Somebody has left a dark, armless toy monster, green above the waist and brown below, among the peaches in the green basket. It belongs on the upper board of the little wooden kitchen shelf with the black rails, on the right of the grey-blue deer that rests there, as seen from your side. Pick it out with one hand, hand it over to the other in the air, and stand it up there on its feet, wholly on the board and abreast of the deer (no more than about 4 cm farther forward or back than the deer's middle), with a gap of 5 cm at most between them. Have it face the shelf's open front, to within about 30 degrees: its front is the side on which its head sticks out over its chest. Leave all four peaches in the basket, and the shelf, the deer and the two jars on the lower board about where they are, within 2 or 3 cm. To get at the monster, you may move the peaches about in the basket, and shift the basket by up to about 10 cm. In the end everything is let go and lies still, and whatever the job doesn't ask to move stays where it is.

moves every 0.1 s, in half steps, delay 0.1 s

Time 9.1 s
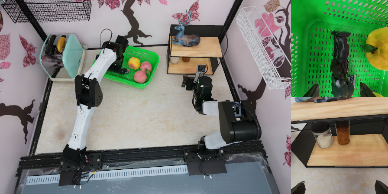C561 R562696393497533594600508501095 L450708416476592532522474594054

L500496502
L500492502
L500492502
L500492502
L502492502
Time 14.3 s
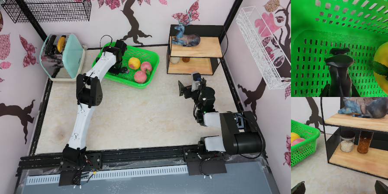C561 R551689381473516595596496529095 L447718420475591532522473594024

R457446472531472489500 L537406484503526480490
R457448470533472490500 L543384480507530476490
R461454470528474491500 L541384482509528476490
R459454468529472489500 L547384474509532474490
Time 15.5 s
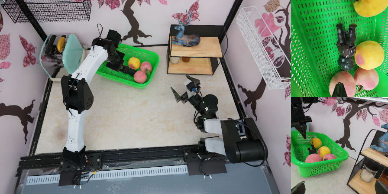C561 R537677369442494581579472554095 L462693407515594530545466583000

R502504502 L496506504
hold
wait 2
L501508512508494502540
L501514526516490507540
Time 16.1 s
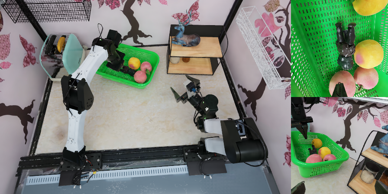C561 R537677369442494581579472554095 L462694408514594531545466583015

L502528550527484511540
L509530568539480514519
L510530579547478516511
L504530580551474518500
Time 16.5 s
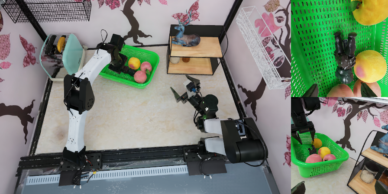C561 R537677369442494582579472554095 L462702413504591541542462582057

L493532562551470522500
L482538543549468526500
L478540531539472522500
L480524531533478516500
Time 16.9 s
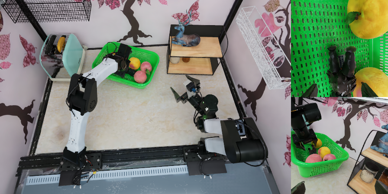C561 R537677369443494582579472554095 L461713416487583555539454580057

L482510535528484509500
L483518527520488507500
L485524521512490507500
L487526519508494504500
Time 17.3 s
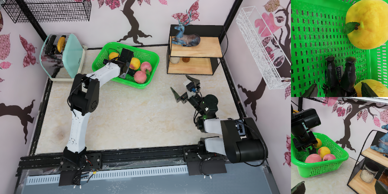C561 R537677369442494582579472554095 L459714420481576562536447577057

L491522520506496502500
L493516520506498502500
L491514520
L489516519
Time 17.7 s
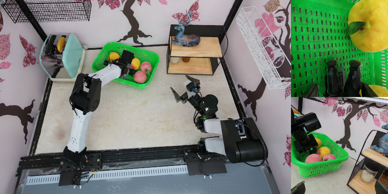C561 R537677369442494582579472554095 L459717421480575563535446576057

L489514517
L487510513
L487510511
L488510509
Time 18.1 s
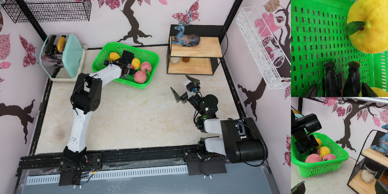C561 R537677369442494582579473554095 L459717422480575563535445576058

L488510509
L488510509
L490510508
L492510504
L494510500
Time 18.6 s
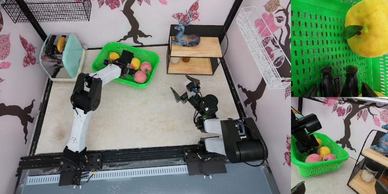C561 R537677369442494582579473554095 L458717424480574564535444575058

L496510496
L498510496
L498510496
L498510496
L498510494
L498508494
L498508494
L498508496
L498508496
L498510498496500500460
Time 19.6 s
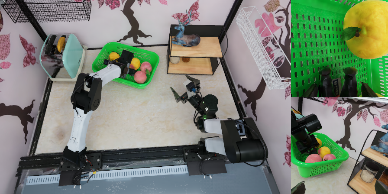C561 R537677369442494582579473554095 L458717424479573565536444575058

L496512500496500500460
L498508504498500500460
L496508504498500500460
L498508504498500500460
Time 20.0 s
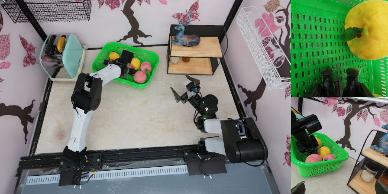C561 R537677369442494582579473554095 L458718425479574564536445575050

L498508500
L498508500
L498508498
L498508498
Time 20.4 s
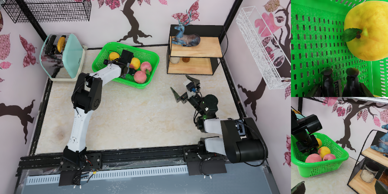C561 R537677369442494582579473554095 L458718425479574564536445575050

L498508498
L498508498
L498508498
L498508498
L498508498
L498508498
L498508498
L498508498
L498508498
L498508498
R500498500500500500482 L496496498
R500498500500500500482 L496482496496502498490
R500498500500500500490 L492454494494508498490
L488426491490514496490
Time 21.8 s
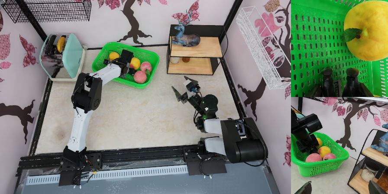C561 R537678369442495582579473554077 L457718425480575563536446576050

R500496500 L486410491492514494490
R492494496504498500500 L489382485494518492490
R482492491506494498500 L495356480496520490490
R484492491506496498500 L509358488506518490490
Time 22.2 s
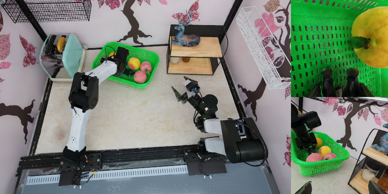C561 R536678369441495581578473556077 L452718421484584553541457581050

R494492496506498498500 L522358503517514489490
R492490494508498498500 L528336507523516485490
R494490496508500496500 L527342513525514487490
R494490496508500498500 L525344519529510487490
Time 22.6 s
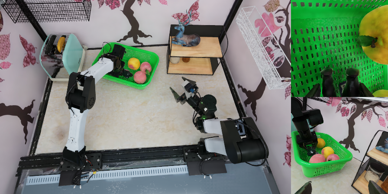C561 R534678368439495579577473557077 L452715418488588547544462581050

R502490498508502498500 L523352525533506490490
R504492500508502498500 L523362525533504490490
R490490494510498496500 L525340511529512485490
R490490494508498496500 L525338513529512485490
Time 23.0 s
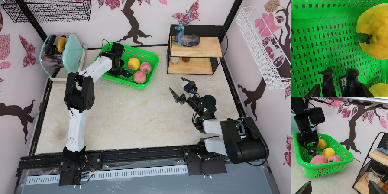C561 R533677368439494579577472558077 L452713417490589545546464581050

R492494496506500496500 L523348515529508487490
R486492493508498496500 L522348503523512485490
R477492487510494494500 L521356487515518483490
R465490480512490495500 L530354463507526480490
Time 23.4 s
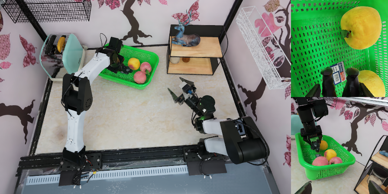C561 R531677366436493577575470559077 L454703417496588547548460578050

R477492487512494495500 L527362473511520483490
R475490487512494495500 L538360462509522480490
R478492491512496495500 L540374462509522480490
R471492487512494495500 L553390446503524478490
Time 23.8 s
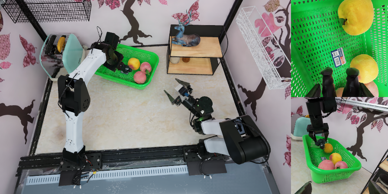C561 R525676363431491572570466563077 L456694411508591541553462575050

R467490484514492495500 L565396437501526478490
R467490484514492495500 L573402435501526476490
R467488484514492495500 L581410430501524478490
R469486486514494495500 L588416426501524478490
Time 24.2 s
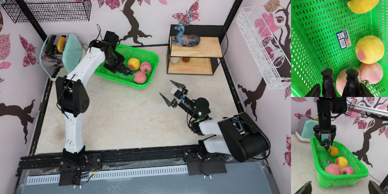C561 R519676360426490567565461566077 L462692402517594530558466574050

R467484486516494495500 L588424422499524478490
R478484495512496497500 L565430441503516482490
R476484497514496497500 L555436435501518482490
R472480497514496499500 L554440426501520480490
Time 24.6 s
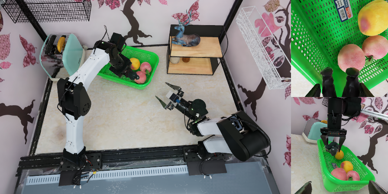C561 R514675357423490563561457567077 L472690393525594522563467571050

R464480492516492499500 L558438419499522480490
R476478497514496499500 L553434434505518480490
R476476497516496499500 L555432445507520480490
R474476495516496499500 L549438448505518480490
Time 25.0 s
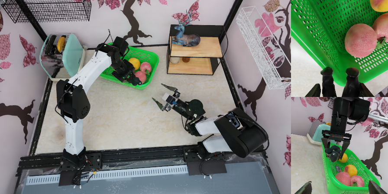C561 R509675355420489559557454568077 L477690383530594513566470568050

R470476493516494499500 L544440452505518480490
R476480497514496499500 L542442452505516480490
R482482501512498501500 L536440458505514482490
R486482503510500500500 L536440466507512484490
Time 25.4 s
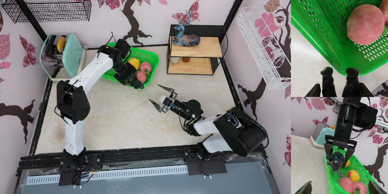C561 R505674352417488555553450569077 L480691378535594506569470566050

R486484503510500500500 L533442472507510484490
R488482503510500500500 L535444474507510484490
R488484503510500500500 L535446474507510484490
R488484503510498500500 L535448474507510486490
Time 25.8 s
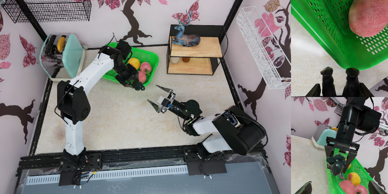C561 R504674351416487553552449569077 L482690376537593503570470565050

R488486503508498500500 L535450476507508486490
R492484506508500502500 L531450481509508488490
R494484504508500502500 L527450485509506488490
R494486504506500502500 L523450489511504488490
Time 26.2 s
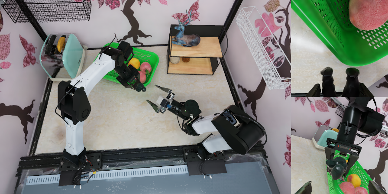C561 R503674351416487552551448569077 L484690374538593501571471565050

R496486506506500502500 L522450491511504488490
R496486506506500502500 L522450491511504488490
R498488506 L522450491511504488490
R500494504 L520452493511504488490
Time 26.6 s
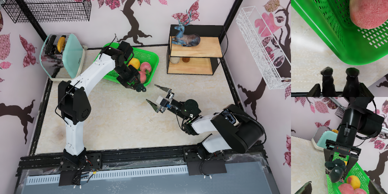C561 R502672352416485552551447568077 L484690373538592500571470564050

R500496502 L514454497510502490490
L508466502508500492490
L504482506506498496490
L502498506
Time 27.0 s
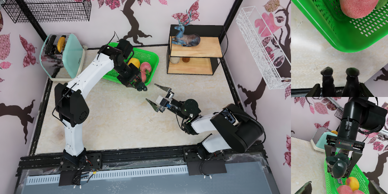C561 R502672352416484552551447567077 L486683372543590504570464561050

L502506504
L500506504
L500506502
L500508502
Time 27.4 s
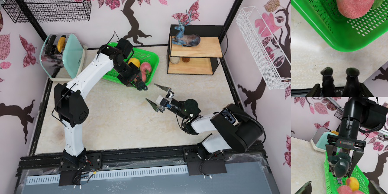C561 R502672352416484552551447567077 L487683373543590505570464562050

L500508502
L498506500
L498508500
L498508500
L498508500
R477496515496506506494 L498506500
R454490532489510514494 L498506500
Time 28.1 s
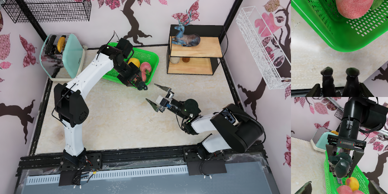C561 R501672352416484552552447567075 L487683373543590505570463562050

R440486543489512516500 L498506500
R448482550491514514500 L498506500
R466482544495512512500 L500506498
R476486535496510508500 L500506498
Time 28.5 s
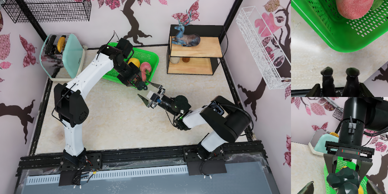C561 R492670358418482554555450567072 L487683373543590505570464562050

R485498523494506504500 L500506498
R487502515494504504500 L500506500
R494510510494502502500 L500506500
R496514506492502500500 L498506500
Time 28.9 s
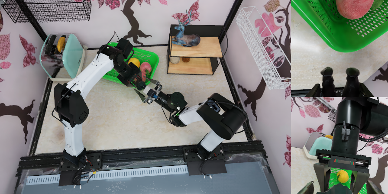C561 R489667361420480556558451566072 L487683373543590505570464562050

R498510504494502500500 L498506500
R500508502494502502500 L500506500
R500506502494502502500 L500506500
R500506502494502502492 L498504500
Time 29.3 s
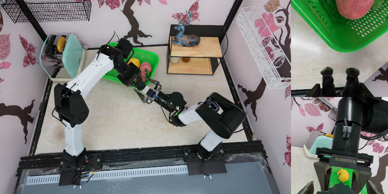C561 R488668362420480556558452566072 L487684373542590505570464562050

R500506502496502502492
R500506502
R500506502
hold
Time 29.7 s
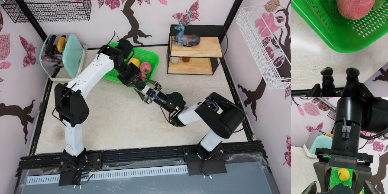C561 R488669362420481557559453566064 L487684373542590505570464562050

hold
R500498498500500500460
R500498498500500500460
R500498498500500500460
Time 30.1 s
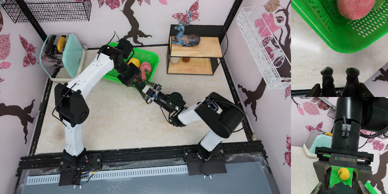C561 R488669362420482557559454567037 L487684373542590505570464562050

R502496500502500500472
R502496500502500500473
R502496500502500500473
R502496500
R502496500
R502496500 L500500498500502500522
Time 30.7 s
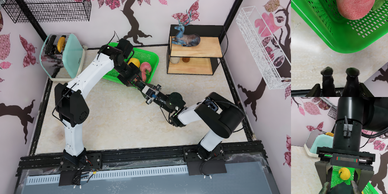C561 R488669362420482557558454567029 L487684373542590505570464562050

R500496498 L500500498500502500522
R500496498 L500500496500502500519
R500494498
R500492498
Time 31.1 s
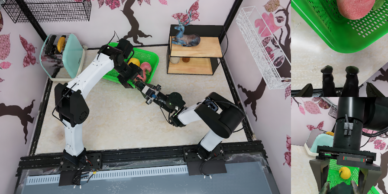C561 R488670362420483557558454567029 L487684373542591504570464562070

R500492496
R500492498 L490476498
R500492498 L478454497
R502492498 L482424507506500496500
R500492498 L487400521516500493500
R500492498 L491418522514500495500
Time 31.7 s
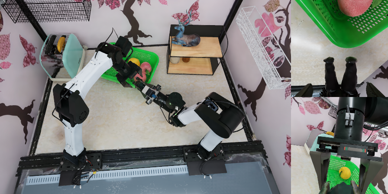C561 R488670362420483557558454567029 L485675374544590507570461560070

R519498487498498504490 L515442525516502493500
R537504478496496504490 L537460530518504491500
R543508472494494504490 L548472536519504489500
R555510471488492509490 L564472539521504487500
